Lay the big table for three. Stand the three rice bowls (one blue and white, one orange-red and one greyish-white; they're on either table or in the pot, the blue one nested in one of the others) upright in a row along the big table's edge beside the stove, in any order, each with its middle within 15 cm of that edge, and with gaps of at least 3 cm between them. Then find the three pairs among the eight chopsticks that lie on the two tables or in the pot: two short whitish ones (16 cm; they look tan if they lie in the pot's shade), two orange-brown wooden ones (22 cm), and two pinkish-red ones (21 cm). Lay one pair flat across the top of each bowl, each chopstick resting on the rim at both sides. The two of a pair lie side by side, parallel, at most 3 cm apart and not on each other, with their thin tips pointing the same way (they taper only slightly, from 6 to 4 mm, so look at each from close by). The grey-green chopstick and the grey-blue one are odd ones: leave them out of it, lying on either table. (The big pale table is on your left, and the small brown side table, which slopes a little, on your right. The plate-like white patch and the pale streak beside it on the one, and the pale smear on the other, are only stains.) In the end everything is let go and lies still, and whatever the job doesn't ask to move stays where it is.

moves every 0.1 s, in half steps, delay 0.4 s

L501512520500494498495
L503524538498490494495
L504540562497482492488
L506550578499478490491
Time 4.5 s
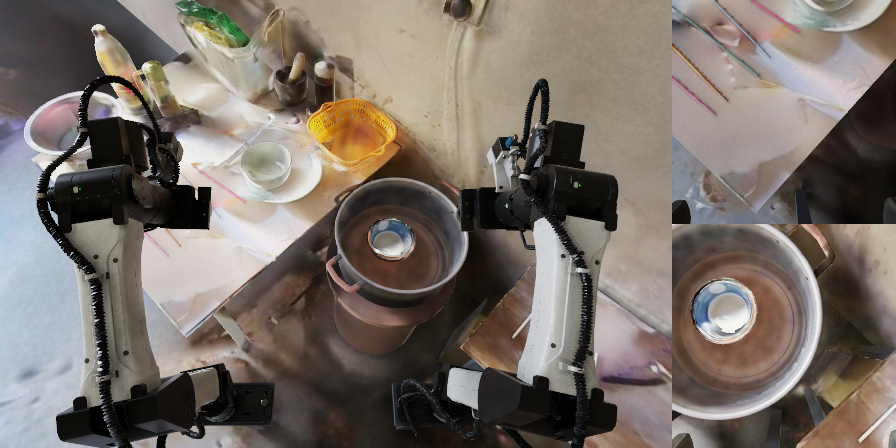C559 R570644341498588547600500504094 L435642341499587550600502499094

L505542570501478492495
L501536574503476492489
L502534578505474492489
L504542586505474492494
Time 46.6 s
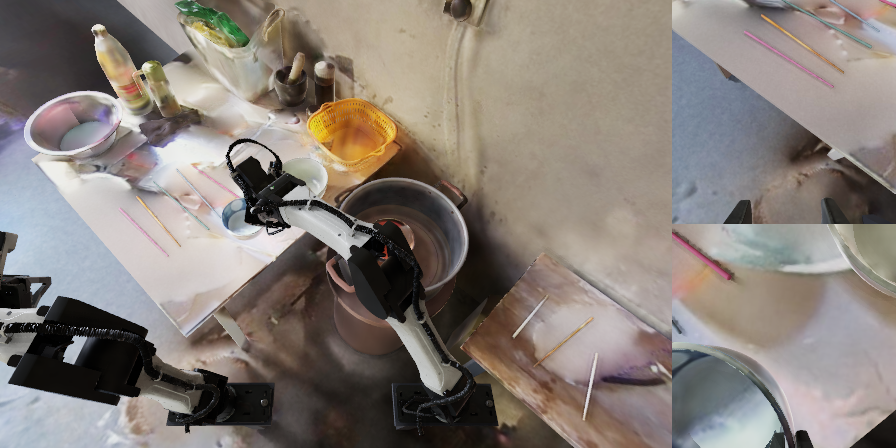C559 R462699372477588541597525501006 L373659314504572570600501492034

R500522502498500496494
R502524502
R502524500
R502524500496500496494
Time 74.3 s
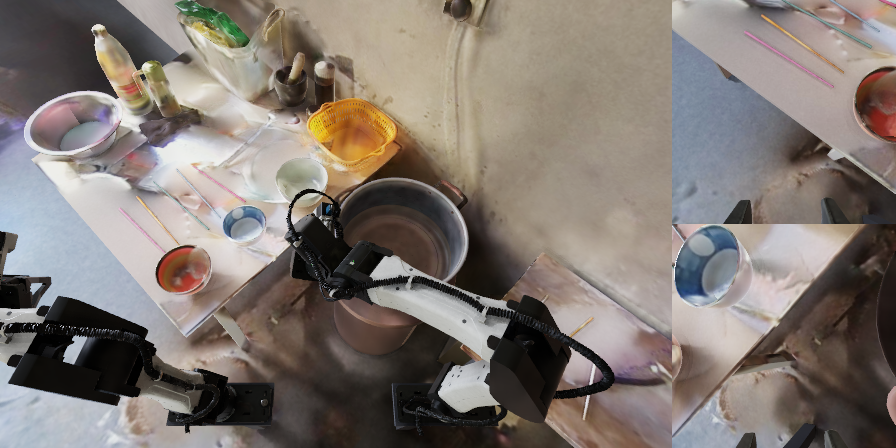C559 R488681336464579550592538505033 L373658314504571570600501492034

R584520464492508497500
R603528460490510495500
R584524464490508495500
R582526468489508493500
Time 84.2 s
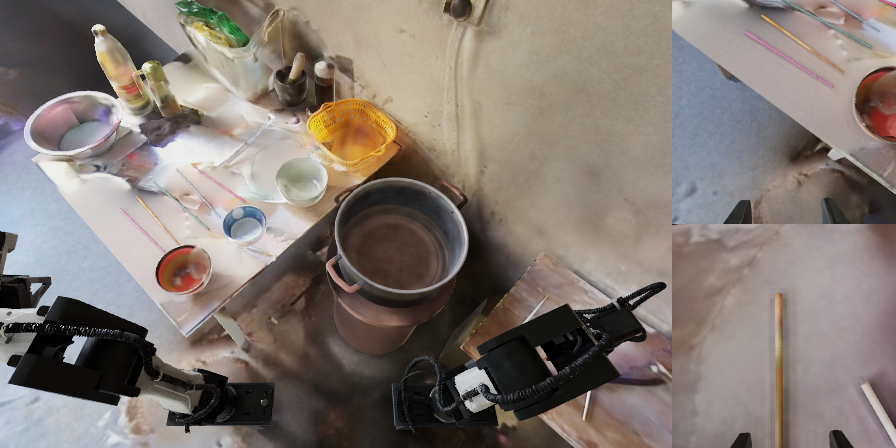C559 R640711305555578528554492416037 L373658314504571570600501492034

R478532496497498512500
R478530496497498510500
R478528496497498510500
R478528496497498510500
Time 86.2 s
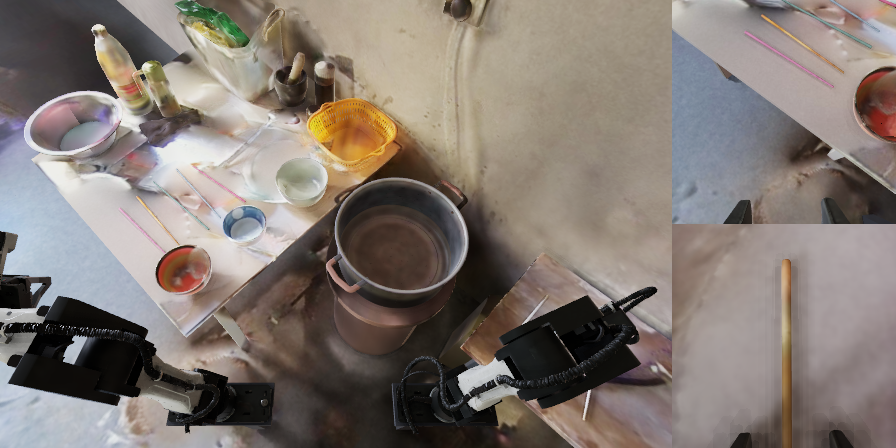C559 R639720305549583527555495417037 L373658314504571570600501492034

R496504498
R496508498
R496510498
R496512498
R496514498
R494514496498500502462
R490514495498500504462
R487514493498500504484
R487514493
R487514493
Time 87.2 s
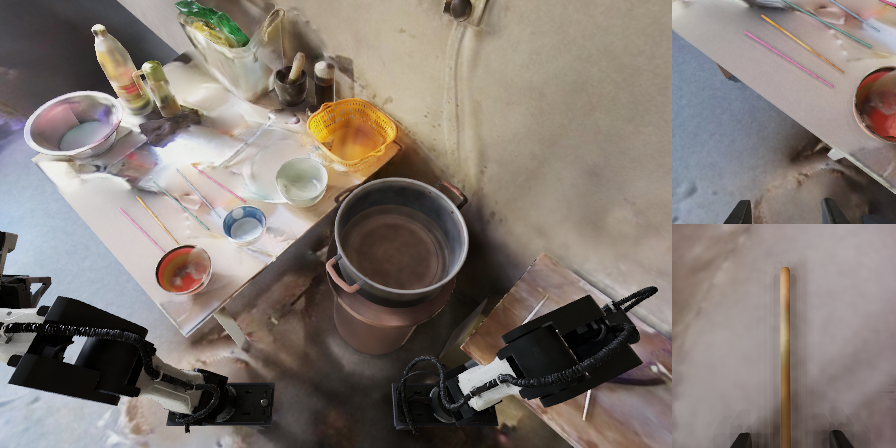C559 R640720305550582528555494417027 L373658314504571570600501492034

R485514493496500504500
R485512493496500506497
R485514491496500506497
R485514491496500506497
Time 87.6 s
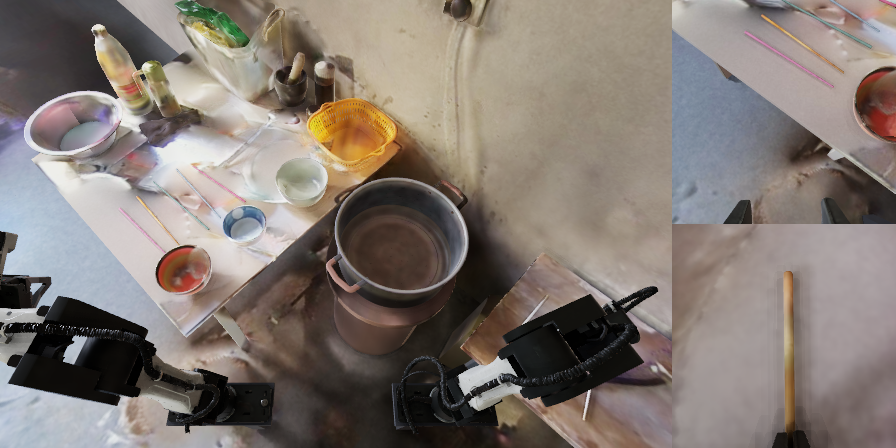C559 R640720306551581528555495417003 L373658314504571570600501492034

R485514493496500506497
R485512493496500506497
R485514491496500506497
R485514493496500506497
R485514493496500506497
R485512491496500506497
R485512493496500506497
R485514493496500506497
R485514493496500506497
R485514491496500506497
R485512493496500506497
R485514493496500506497
R485514491496500506497
R485514491496500506497
R485514491496500506497
R485514493496500506497
R485512493496500506497
R485512493496500504497
R485512493496500506497
R485512493496500506497
R485512493496500504497
R485514491496500506497
R485490493496500506497
R483466493496500504497
R470436498496496504497
R458408503498494502497
R437414513498488502497
R415440520496482506497
R397468521495478510497
R418492508493486513497
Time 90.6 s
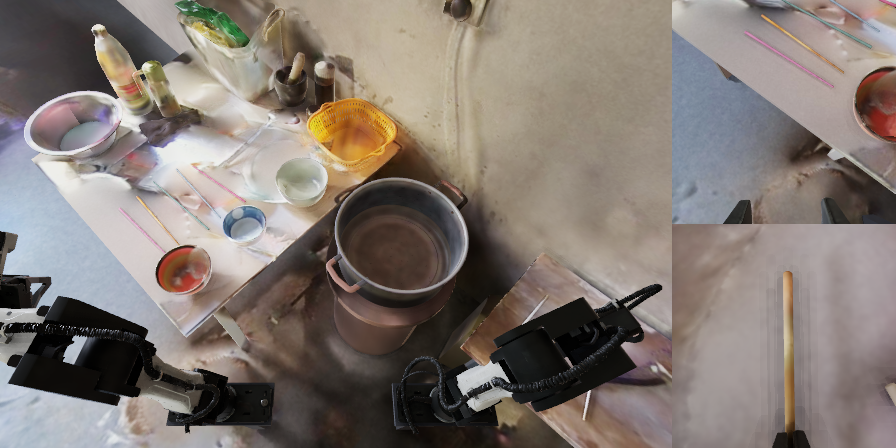C559 R639717305550582528555495417003 L373658314504571570600501492034

R416498506495486512497
R408502509495484512497
R395494516497480512497
R414500506497486510497
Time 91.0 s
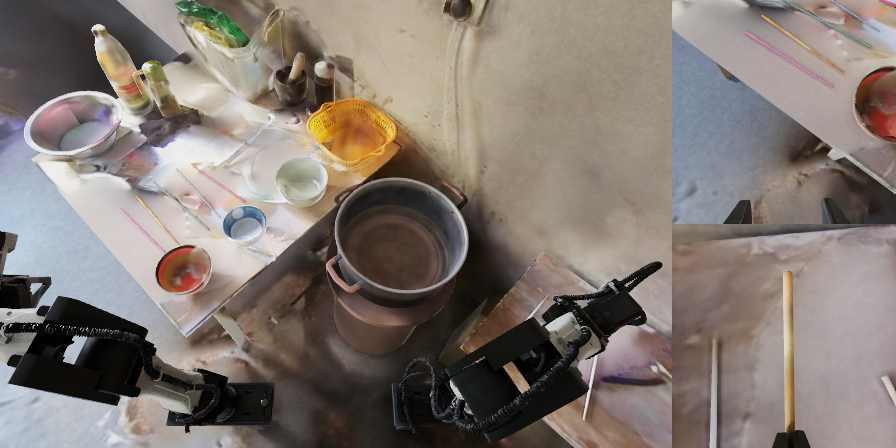C559 R632701311551578535562494422003 L373658314504571570600501492034

R418502508497488512497
R415506514497486516497
R406498525499482516497
R429500511499488512497
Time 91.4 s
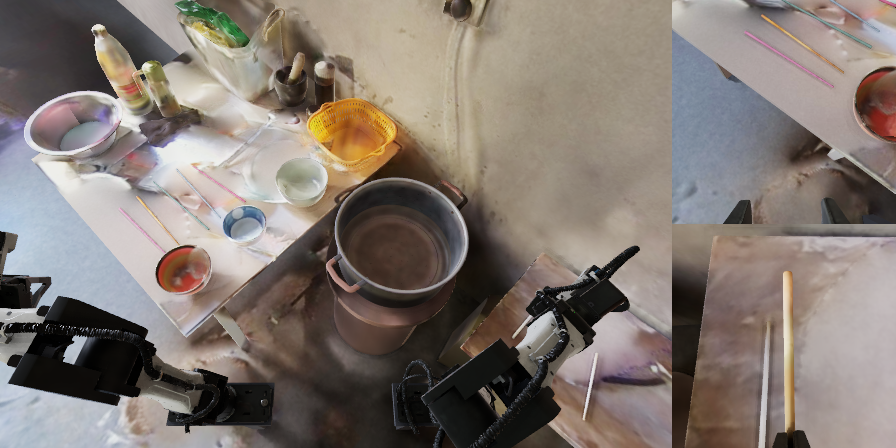C559 R621696315547578541571494430003 L373658314504571570600501492034

R433492515499490512497
R431484523501488512497
R422474534503482510497
R446472524504490506497
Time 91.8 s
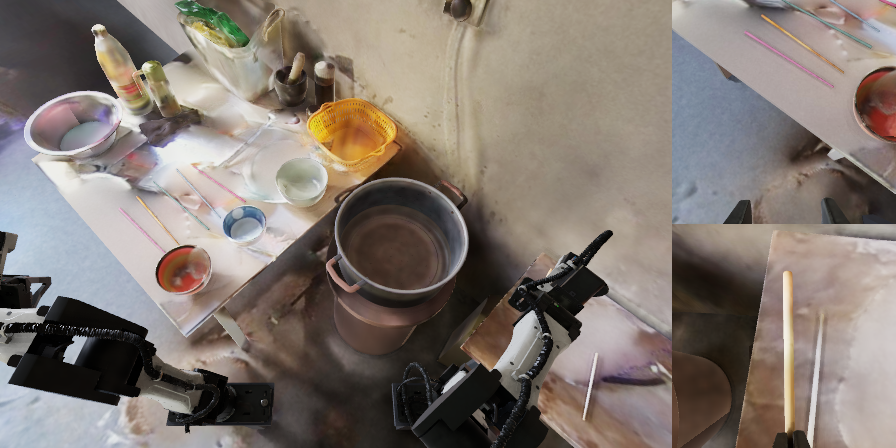C559 R610694321540579547579497438003 L373658314504571570600501492034

R445470518505492508497
R437470519505490510497
R424466528505484510497
R443470516504488506497
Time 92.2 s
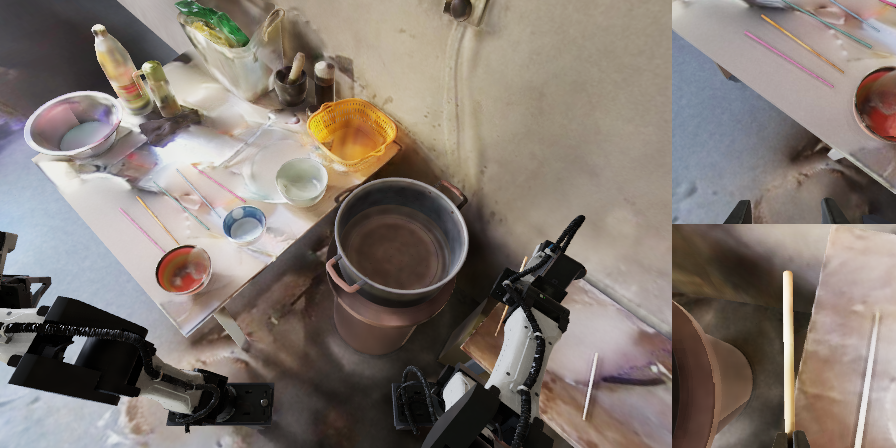C559 R600692327531580551585501448003 L373658314504571570600501492034

R443476510503490508497
R432478509503488510497
R417474514503482510497
R438478508503488508497
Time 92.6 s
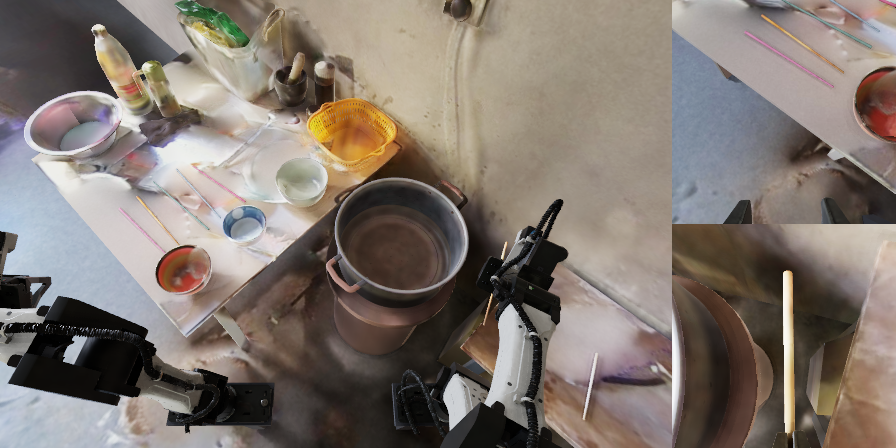C559 R592689332524579556589505456003 L373658314504571570600501492034

R440482502503490508497
R432486499503488510497
R414486502503482510497
R438486498503488508497
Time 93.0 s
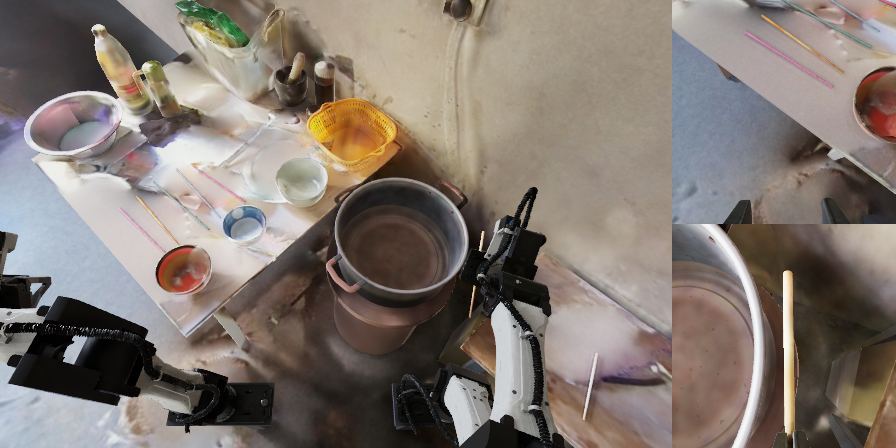C559 R579686336513579560594509468003 L373658314504571570600501492034

R442488496503490508497
R435486495503490510497
R417486496503484510497
R439486494503490508497
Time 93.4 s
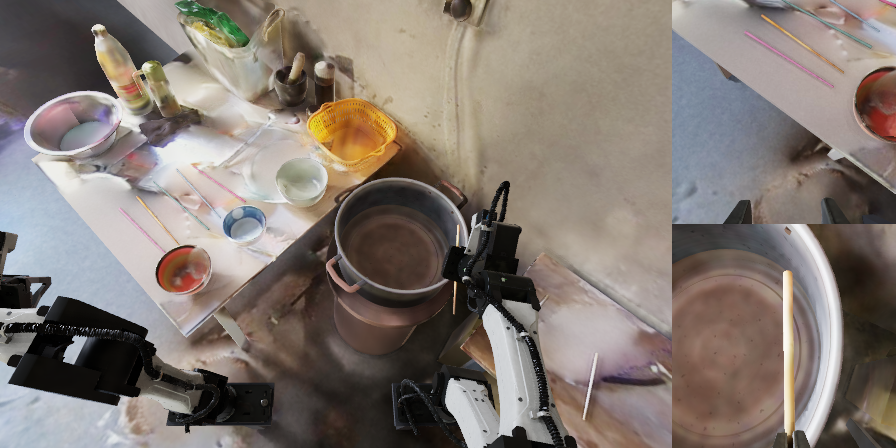C559 R568685339502579562597513479003 L373658314504571570600501492034

R446486502505490508497
R441484510505490508497
R423484518505484508497
R441482518506488506497
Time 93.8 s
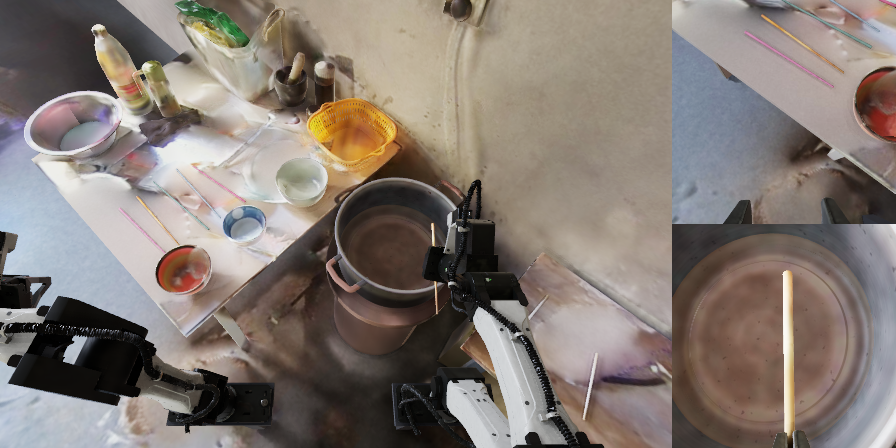C559 R556685339492579561598518490003 L373658314504571570600501492034

R446482526508492505497
R438480533508490505497
R423480540508486505497
R440480532508490505497
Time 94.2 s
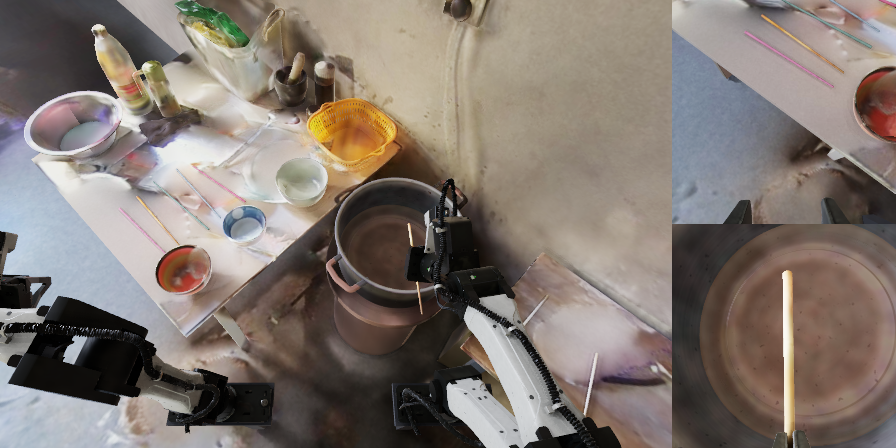C559 R545685339483579559598521501003 L373658314504571570600501492034

R444478532510492503497
R436478535510490503497
R419478538510484503497
R440480530510490503497
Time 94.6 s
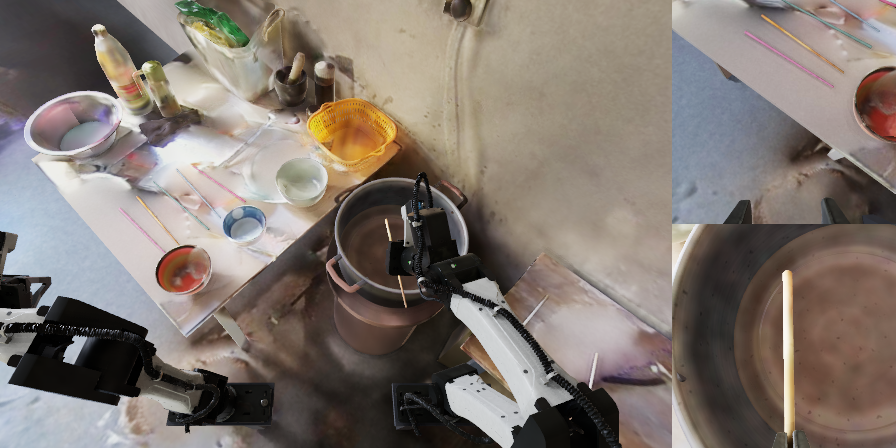C559 R536685342477579557597522509003 L373658314504571570600501492034

R442478532510490503497
R436478533510488501497
R419480540510484501497
R438482529510488501497
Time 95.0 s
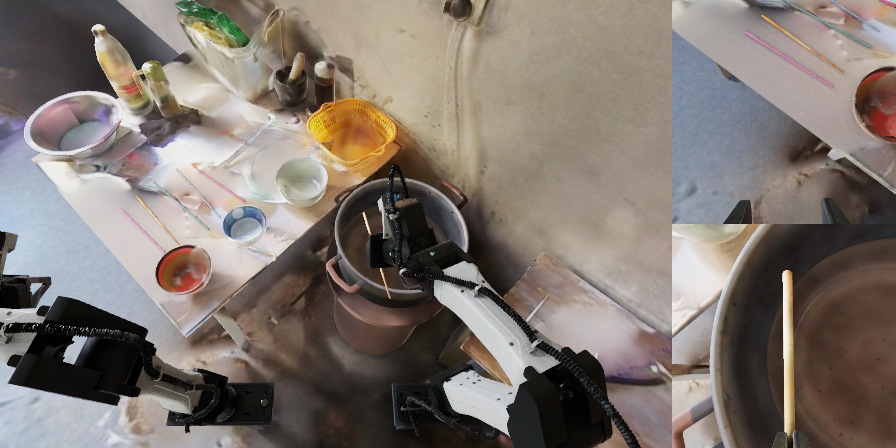C559 R525685346471578555596523518003 L373658314504571570600501492034

R440482528510488499497
R434482531512486499497
R417482538514482497497
R438486529512486497497
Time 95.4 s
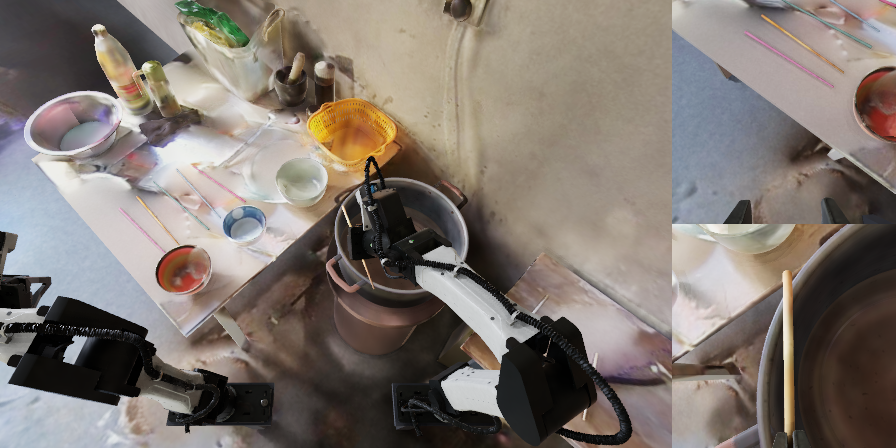C559 R513684351465577554593523527003 L373658314504571570600501492034

R438486529512486497497
R434486531512486495497
R416488536514482495497
R436492525512486495497
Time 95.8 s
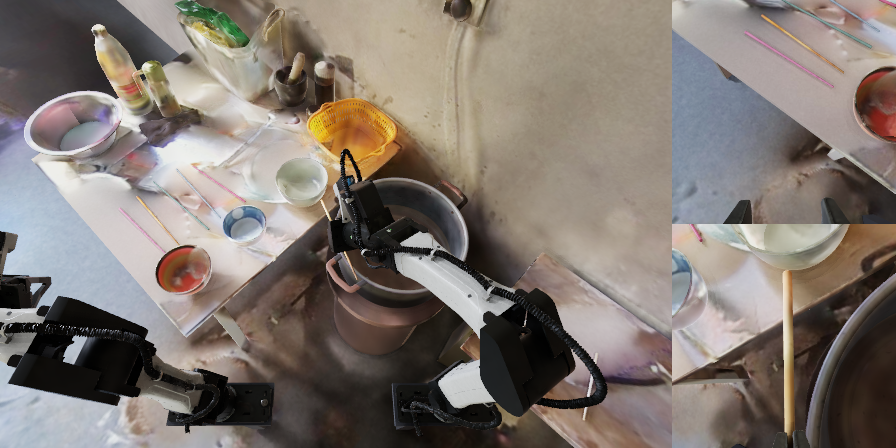C559 R502684356461576552591523536003 L373658314504571570600501492034

R440494524512486495497
R436496529514486495497
R418496536516482495497
R438498525512486495497
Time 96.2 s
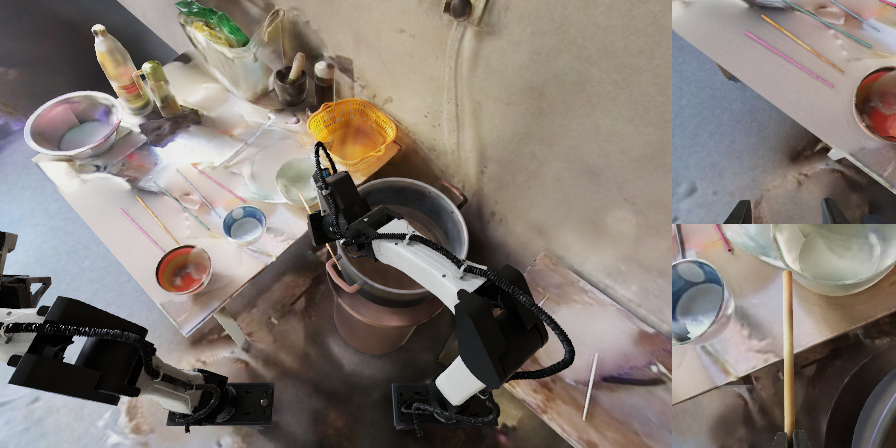C559 R491684360457575551588520544003 L373658314504571570600501492034

R438500525512486493497
R434500527514486493497
R418504532516482493497
R439508518512486493497
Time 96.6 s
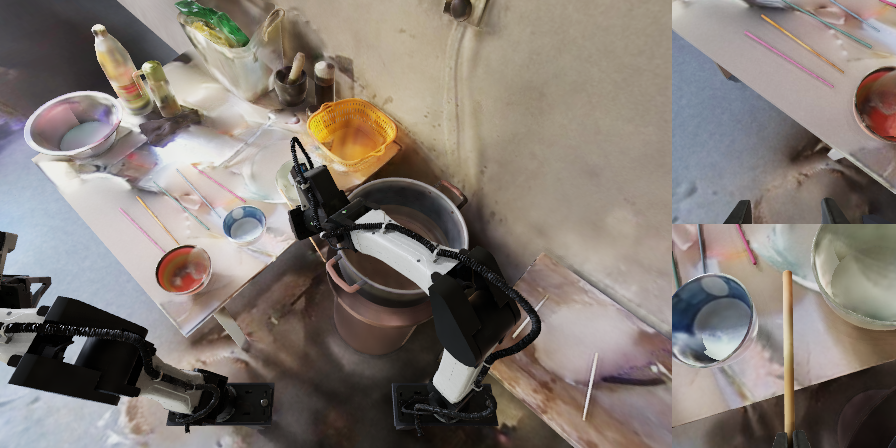C559 R482685364455574550585518550003 L373658314504571570600501492034

R439512520511486491497
R434508525514486493497
R422508532514484493497
R439514516509486491497
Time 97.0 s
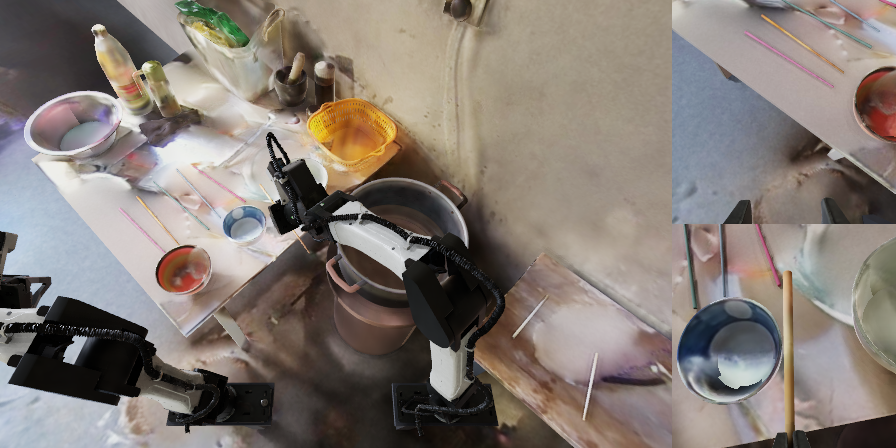C559 R470686369452573549580514559003 L373658314504571570600501492034

R451516512509488489497
R461518509507490489497
R465518509507492489497
R470522504503492490497
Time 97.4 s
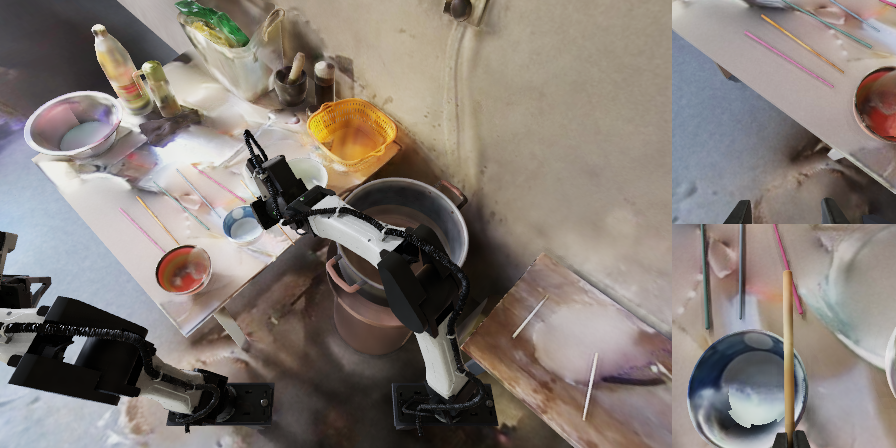C559 R459688374449570549575509565003 L373658314504571570600501492034

R476524500501494490497
R480520499501494490497
R482520497501496490497
R484520497501496490497
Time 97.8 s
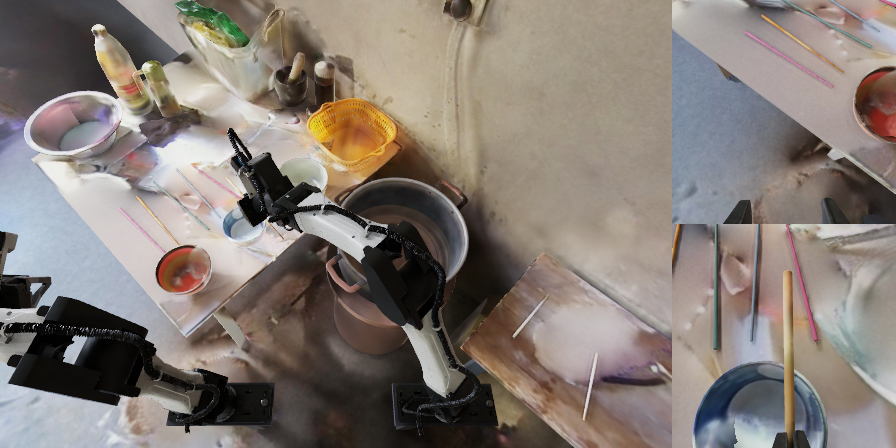C559 R452689377447569550572506569003 L373658314504571570600501492034

R484520495501496490497
R484522495501496490497
R490520495499498492497
R494520494499498492497
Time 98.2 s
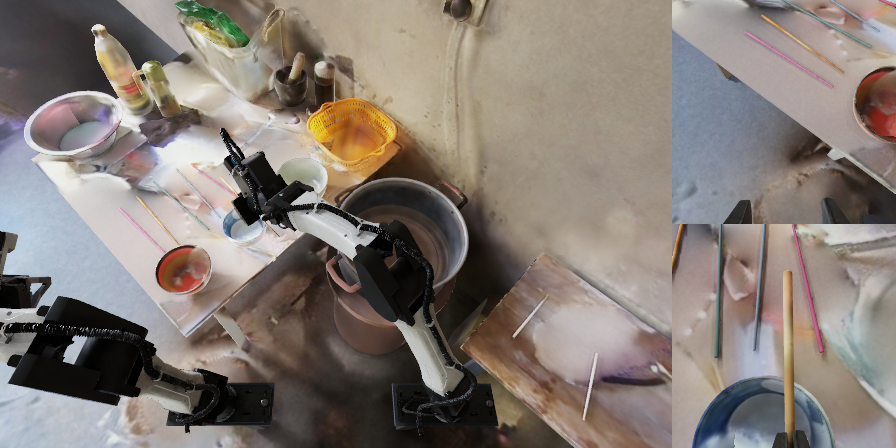C559 R449690378446569549570504571003 L373658314504571570600501492034

R497518492499498492497
R497514492499500492497
R499514492499500492497
R499514492499500492497
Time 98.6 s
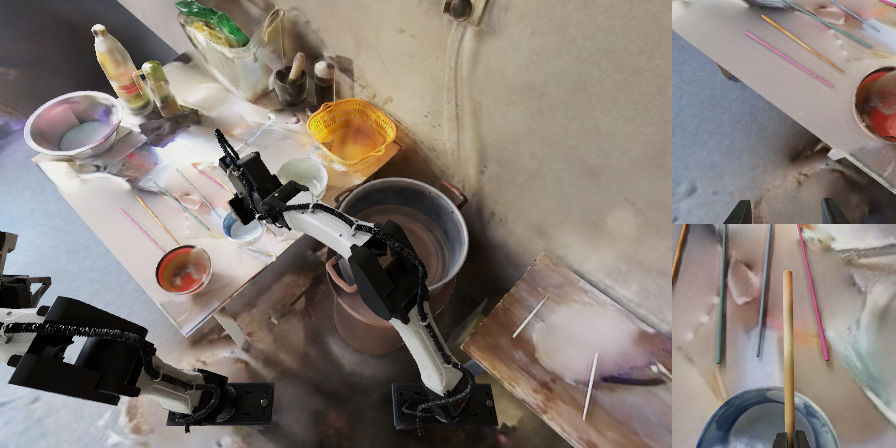C559 R446690379446568549569503572003 L373658314504571570600501492034

R499516492499500492497
R499516492497500492497
R499516492497500492497
R497516492498500494497
R497516492500500494497
R499516492500500494497
R499518492498500494497
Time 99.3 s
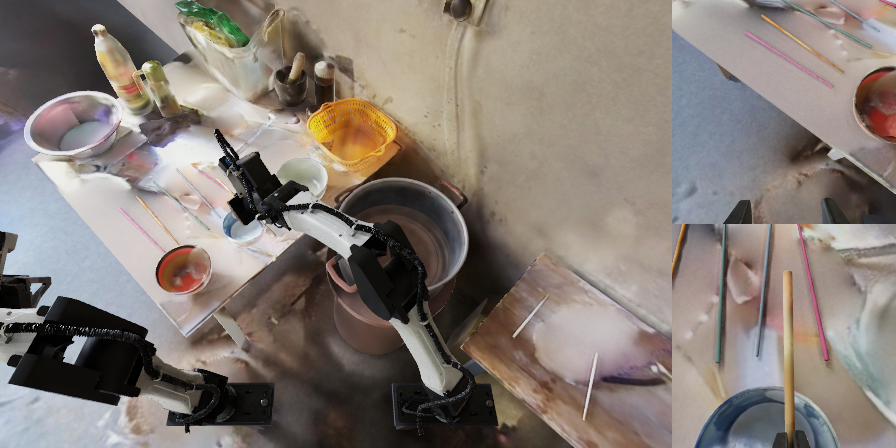C559 R446690379446569549569502572003 L373658314504571570600501492034

R499518492498500494497
R499518492500500494497
R499516492500500494497
R499518492498500494497
R497518492498500494497
R497516492500500494497
R499518492500500494497
R497518492498500494497
R499518492498500494497
R499516492500500494497
R499516492500500494497
R499518492498500494497
R499518492498500494497
R497522490497500492497
R497528488497500490497
R497530488497500490497
R495532486495500490497
R495534484495500488497
R497530486495500490497
R497530486495500490497
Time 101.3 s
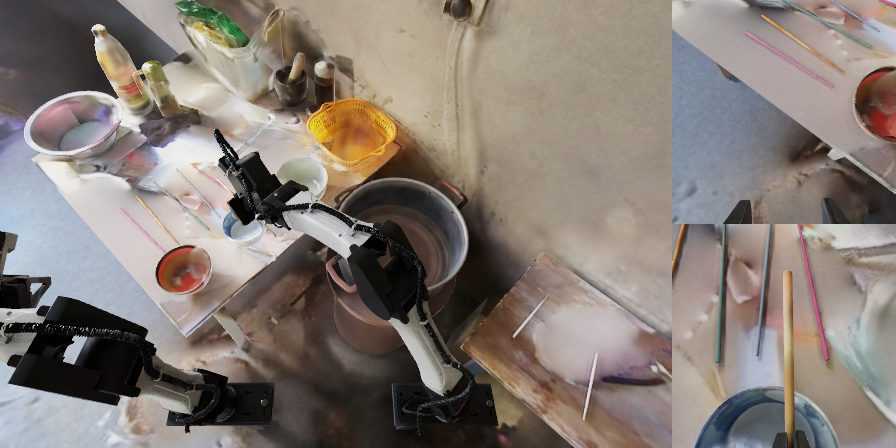C559 R446691379446569549569502572003 L373658314504571570600501492034

R499532486495502488497
R499530488495502490497
R499532488495502490497
R501534490495502490497
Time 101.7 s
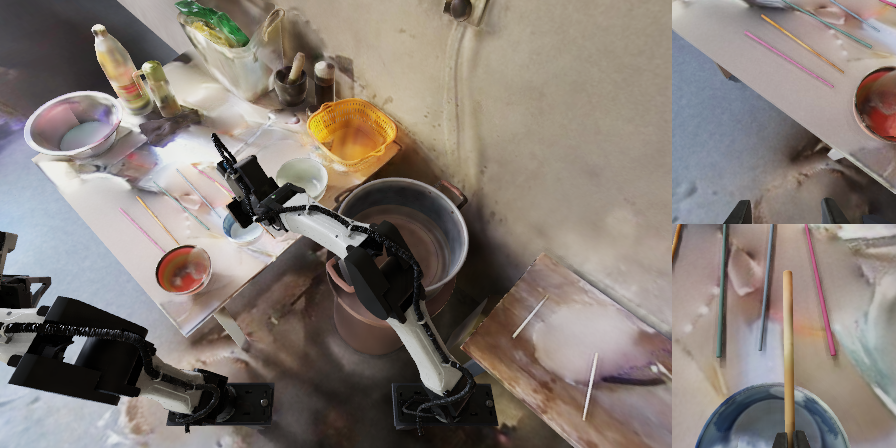C559 R446693378447570548568502573003 L373658314504571570600501492034

R501534492495502490497
R501538490495502490497
R501538490495502490497
R503536490495502490497
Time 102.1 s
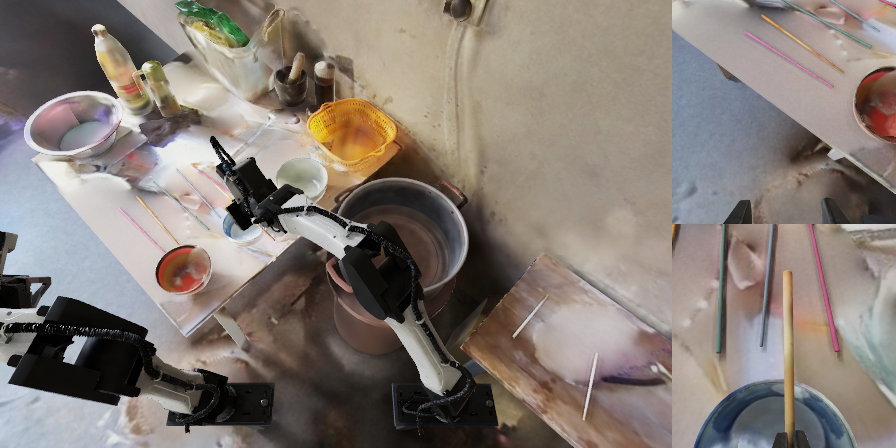C559 R445695377448572547568501573003 L373658314504571570600501492034

R501536490495502490497
R501538490495500488497
R503540490495500488497
R503538490495502490497
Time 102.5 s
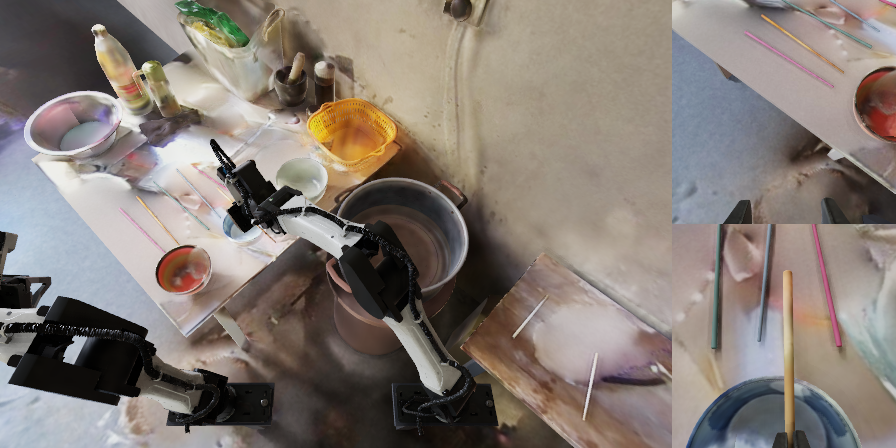C559 R445698377449573546568501573003 L373658314504571570600501492034

R503536490495502490497
R503536488495502490497
R503540488495500490497
R503542488495500488497
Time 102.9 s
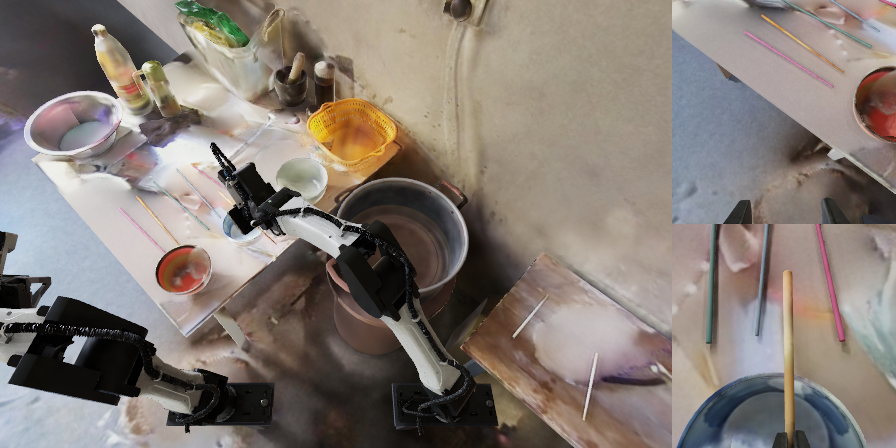C559 R446701377451574545569501573003 L373658314504571570600501492034

R503542488495500488497
R503544488495502488497
R505544488495502488497
R505548486493500488497
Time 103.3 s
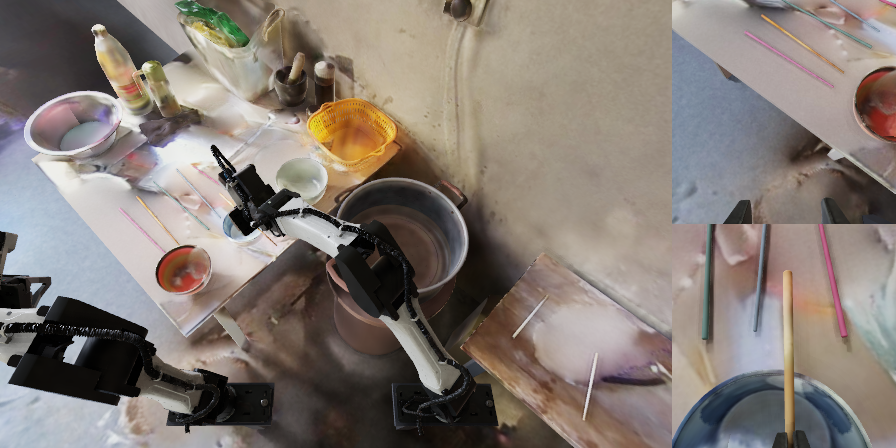C559 R446703377451575545569501573003 L373658314504571570600501492034

R500500500500500500497
hold
hold
R498502496
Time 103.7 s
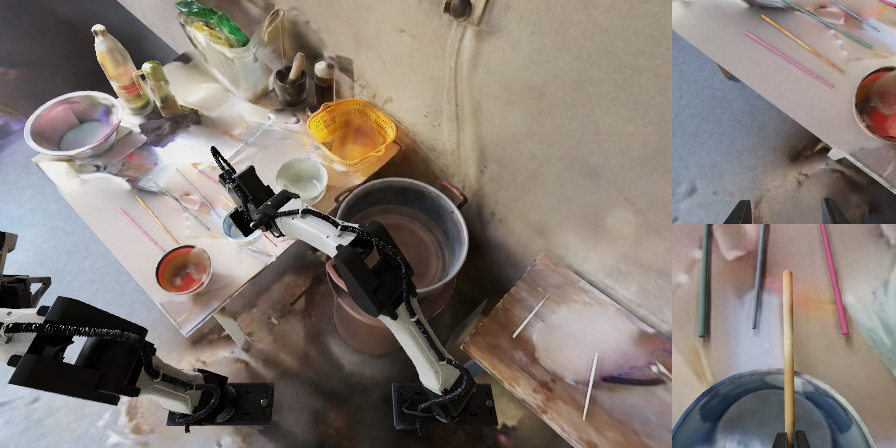C559 R446704377452576545569501573003 L373658314504571570600501492034

R498502496500500498529
R498502498500500498529
R500504498500500500520
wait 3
R500480500502500502500
R498460502506500506500
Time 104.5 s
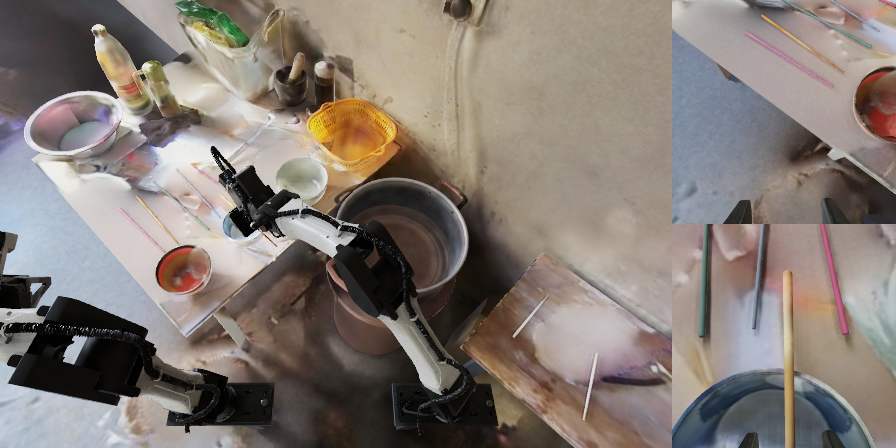C559 R446704377452575545569501573031 L373658314504571570600501492034

R498438502509500507500
R498418502511500511500
R512376495509502509500
R523336490507504510500
R521352488507504508500
R543380479503506508500
R568428463496510502500
R591464451488514499500
R574478467488514499500
R576478472490516501500
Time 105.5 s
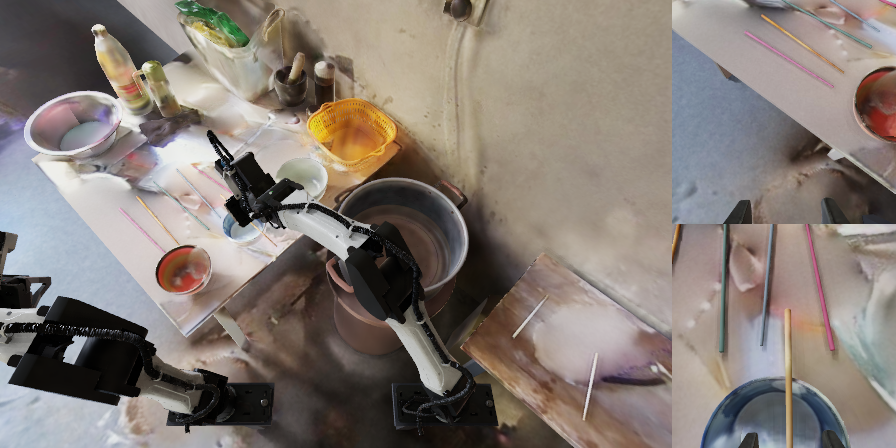C559 R446689377449572547569501573031 L373658314504571570600501492034

R580476470490516503500
R595480459488518501500
R570468473494516504500
R570466473496516506500
